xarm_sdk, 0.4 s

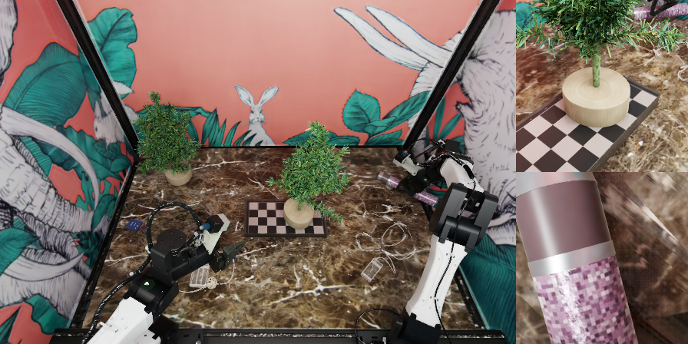R 518 -488 45, 42 15 -89, 62 -77 16, 72. L 221 120 212, 60 -76 -25, -78 -62 1, 61. Camera -116 55 880, 64 0 -77, 0 -100 0
right.set_servo_cartesian([517.8, -487.9, 45.2, 169.7, -24.7, 42.9])
right.set_gripper_position(658)
left.set_servo_cartesian([221.0, 119.5, 211.7, 178.3, -75.5, -50.0])
left.set_gripper_position(562)

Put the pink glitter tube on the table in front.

right.set_servo_cartesian([518.6, -489.8, 26.6, 169.9, -25.0, 42.2])
right.set_gripper_position(650)
left.set_servo_cartesian([221.0, 119.5, 211.8, 178.4, -75.6, -50.1])
left.set_gripper_position(552)
